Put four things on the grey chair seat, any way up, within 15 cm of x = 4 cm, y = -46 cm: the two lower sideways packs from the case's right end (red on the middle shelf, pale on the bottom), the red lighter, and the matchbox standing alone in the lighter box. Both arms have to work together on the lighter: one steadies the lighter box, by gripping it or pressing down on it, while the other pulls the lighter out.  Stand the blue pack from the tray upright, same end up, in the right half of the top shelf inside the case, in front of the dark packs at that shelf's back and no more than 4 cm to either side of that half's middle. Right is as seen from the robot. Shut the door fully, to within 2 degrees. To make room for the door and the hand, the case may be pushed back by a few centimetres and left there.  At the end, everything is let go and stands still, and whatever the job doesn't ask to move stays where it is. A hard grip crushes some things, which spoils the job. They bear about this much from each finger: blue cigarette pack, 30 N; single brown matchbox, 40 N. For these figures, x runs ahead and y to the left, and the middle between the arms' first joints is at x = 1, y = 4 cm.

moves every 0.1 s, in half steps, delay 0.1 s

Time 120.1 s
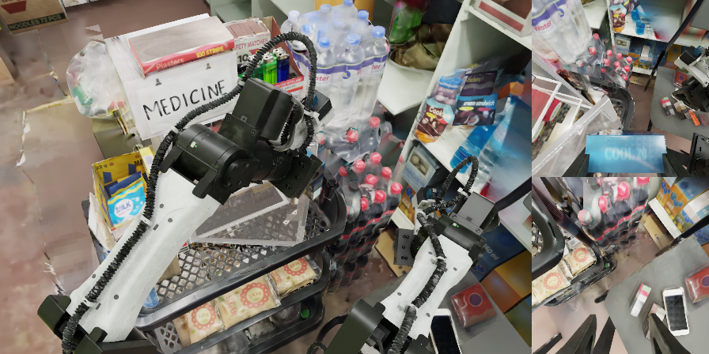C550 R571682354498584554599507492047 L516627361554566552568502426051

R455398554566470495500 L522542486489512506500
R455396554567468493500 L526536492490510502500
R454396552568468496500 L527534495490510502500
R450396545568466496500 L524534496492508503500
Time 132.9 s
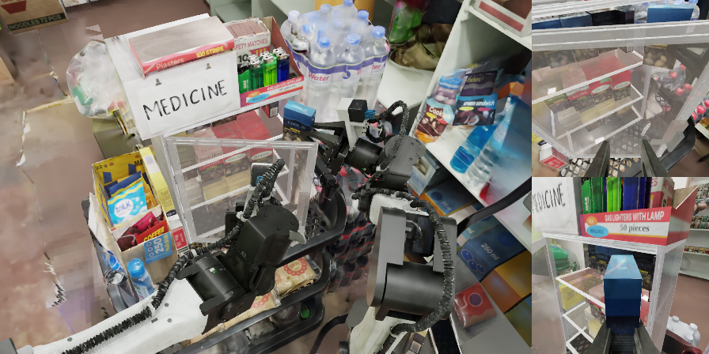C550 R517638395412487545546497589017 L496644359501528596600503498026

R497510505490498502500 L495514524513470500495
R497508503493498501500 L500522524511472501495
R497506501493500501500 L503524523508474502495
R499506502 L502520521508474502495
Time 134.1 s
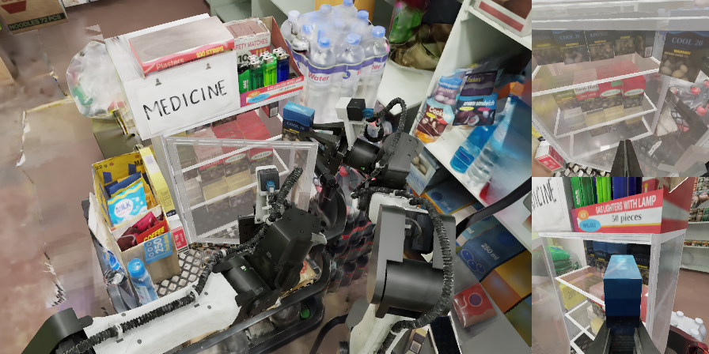C550 R517640396412489545545503589017 L497649364484520597599501516000

R501496498 L502506505501488503500
R501496498 L502508505501492503500
R501496498 L497506501500494504500
R501496498 L496506500
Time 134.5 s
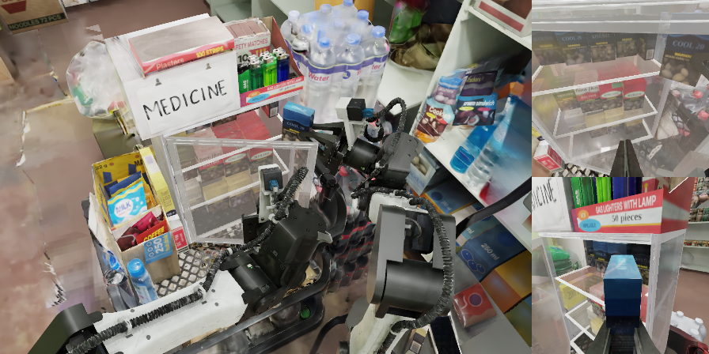C550 R517640396412489545545503589017 L497649365480519596598501520000

R501496498 L498504499
R501496498
R501496498
R501496498
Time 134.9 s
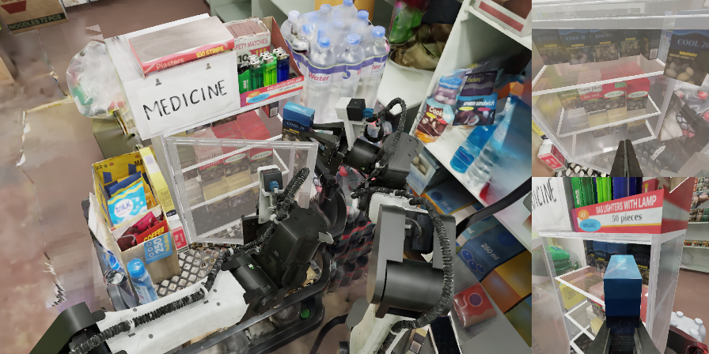C550 R517640396412489545545502589017 L497649365478518596598502522000

hold
hold
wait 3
R477500511
R453500525
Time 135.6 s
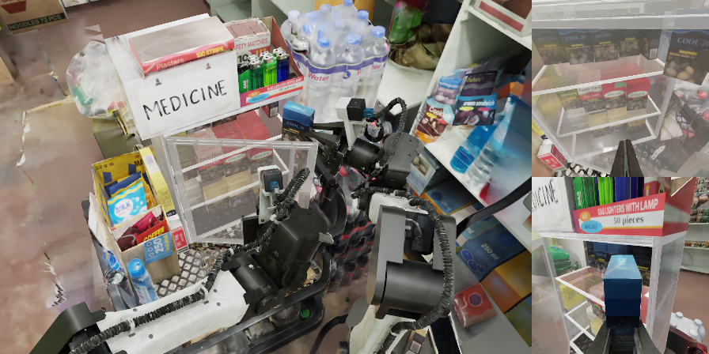C550 R517639395412489545545501589017 L497649364478518596598502522000

R438500535
R436500543499504502500
R448506546497512501500
R454516547493516501500
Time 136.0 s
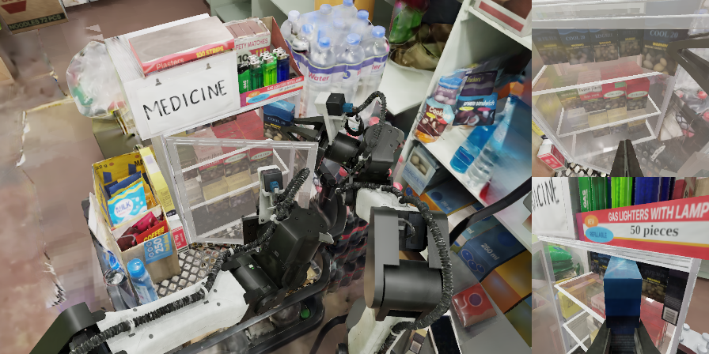C550 R506637397410487543543498590017 L497649364478518596598502522000

R470520541491516500500
R474518537493516501500
R479518532493518501500
R474514528496516500500
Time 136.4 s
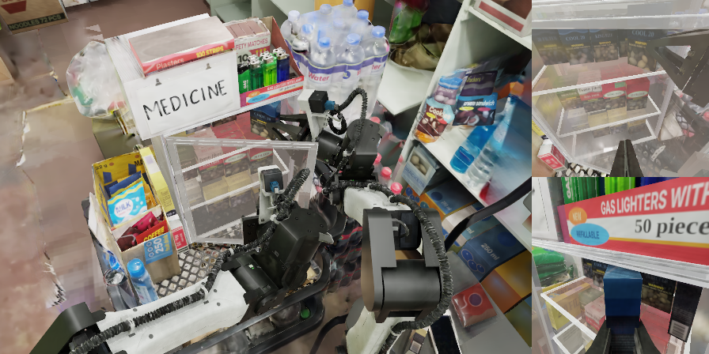C550 R500638400413487548548499588017 L497649364478518596598502522000

R477516522496514500500
R483516518496514500500
R486516516496512500500
R488516512496510500500
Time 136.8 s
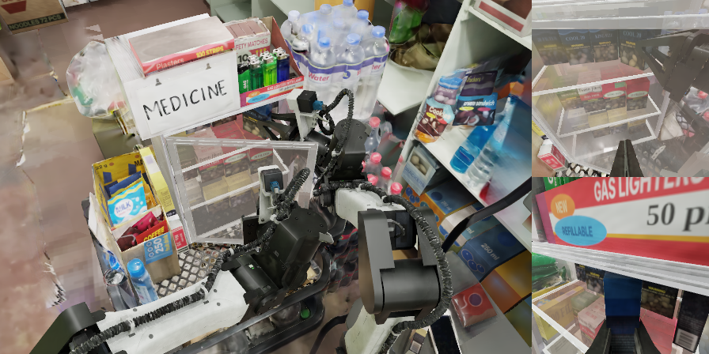C550 R496639403416487553553500585017 L497649364478518596598502522000

R491520509496506498500
R495526506496504498500
R496528505
R495528502
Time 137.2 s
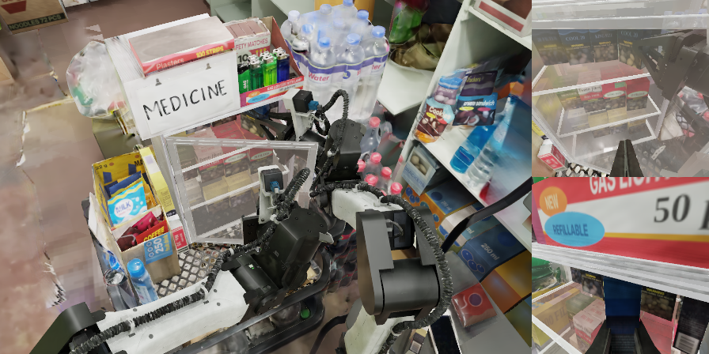C550 R496639404418487556556499583017 L497649365478518596598502522000

R495528502
R495526502
R495524502
R495524502
R497522503
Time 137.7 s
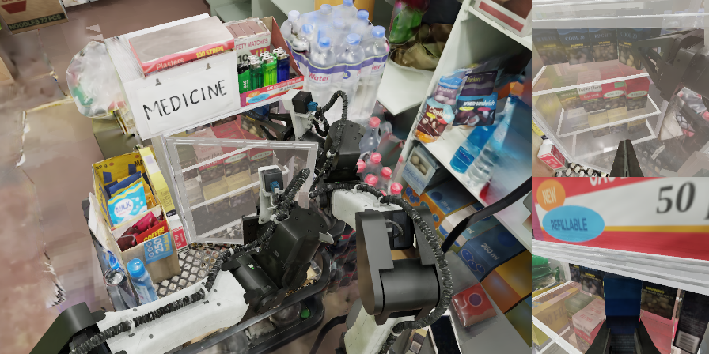C550 R495640404418488556557499583017 L497649364478518596598502521000

R498518504
R498514504
R499508502
R499504502
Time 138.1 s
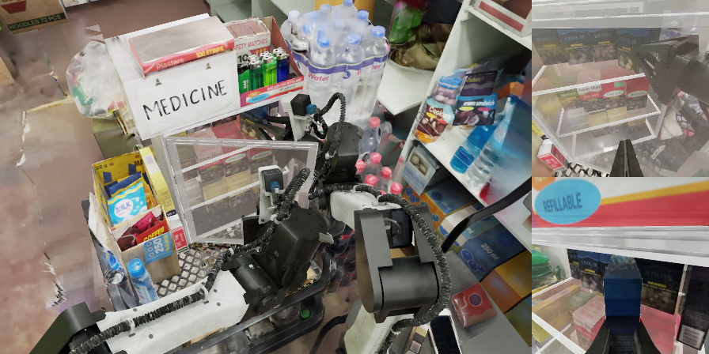C550 R495641404418489556556500583017 L497649364479518596598502521000

R499504502
R499504502
R500504500
R500504500
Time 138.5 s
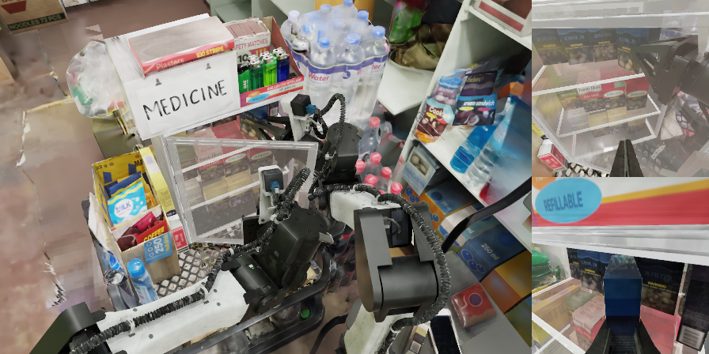C550 R495641404418488556556500583017 L497649364479518596598502521000

R500504500
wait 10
R500504500497500501529
R500504500497500501529
R499500502500500500517
R500490500
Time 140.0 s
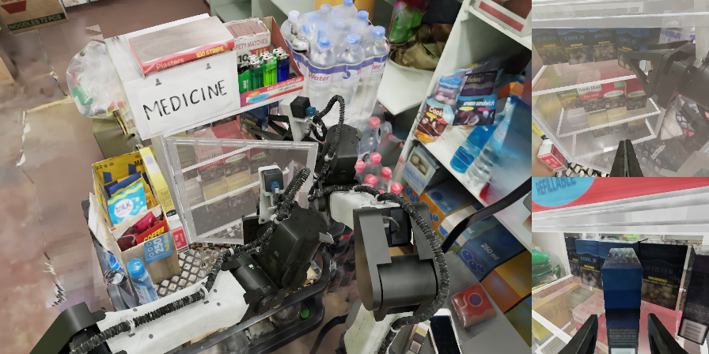C550 R495643404418489556556501583045 L497649364479518596598502521000

R500488500
R500488500
R500488500
R500488500
R516484490502498501500
R530478478
R548474472502490501500
R565470464502484501500
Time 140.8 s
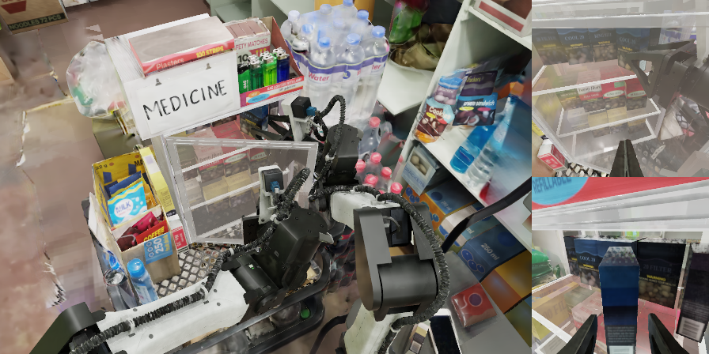C550 R496643404418490556557501582046 L497649364479518596598502521000

R576476458502478501500
R579480453502474501500
R559478459504480502500
R561482458504486500500
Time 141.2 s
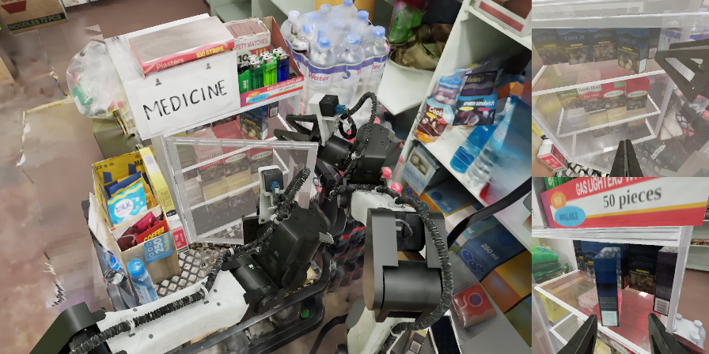C550 R508641401414490551551502586046 L497649364479518596598502521000

R567488456504492502500
R574492455503496499500
R575494451503502499500
R574492450502508496500
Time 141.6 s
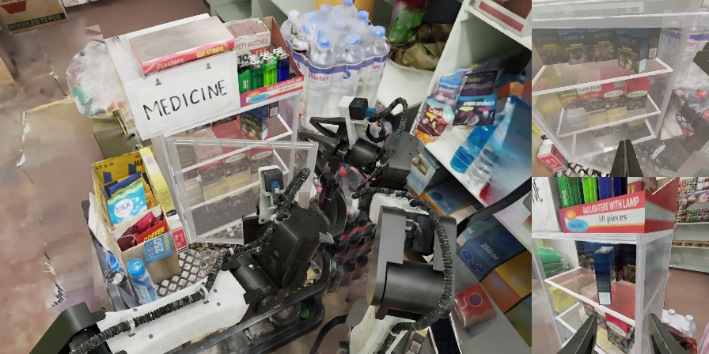C550 R520640398415488551551503586046 L497649364479518596598502521000

R579488448503512497500
R553484456503508497500
R554488463503510495500
R560494466497512492500
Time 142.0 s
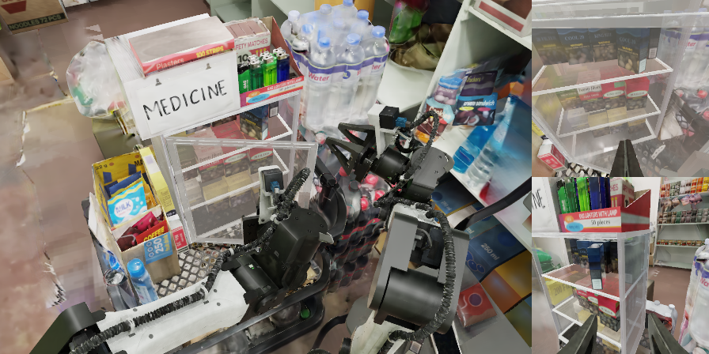C550 R533639393419489558558502581046 L497649364479518596598502521000

R573496465495518491500
R561500473493514492500
R547508480490510493500
R541512483489508495500
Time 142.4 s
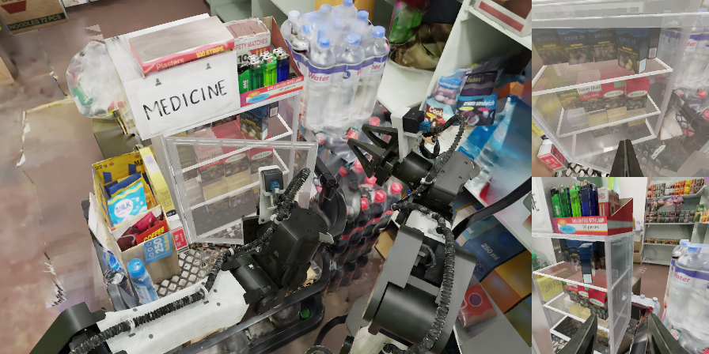C550 R543638390425491566566500575046 L497649364479518596598502521000

R542508484490510493500
R538498484494508493500
R528490487497506492500
R524488487499504493500
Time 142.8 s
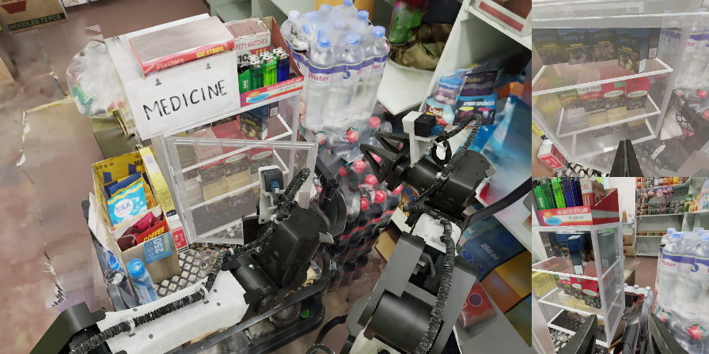C550 R550640390430496571571504570046 L497649364479518596598502521000

R519488487499502493500
R517486486502502492500
R517484486502502492500
R516482483502502492500
